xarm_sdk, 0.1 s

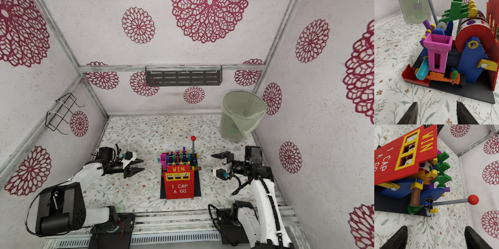R 199 -192 227, 41 80 -43, 71 2 71, 69. L 245 182 139, 23 -90 -36, -97 -25 1, 44. Camera -116 -46 884, 65 -3 -76, -4 -100 0
right.set_servo_cartesian([199.1, -192.2, 227.4, 121.5, -34.0, 133.9])
right.set_gripper_position(622)
left.set_servo_cartesian([245.3, 182.1, 138.8, 178.1, -68.7, -73.8])
left.set_gripper_position(391)

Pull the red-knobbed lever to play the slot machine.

right.set_servo_cartesian([188.4, -186.3, 226.2, 121.1, -35.7, 136.6])
right.set_gripper_position(629)
left.set_servo_cartesian([245.4, 182.2, 138.7, 178.1, -68.6, -73.7])
left.set_gripper_position(394)
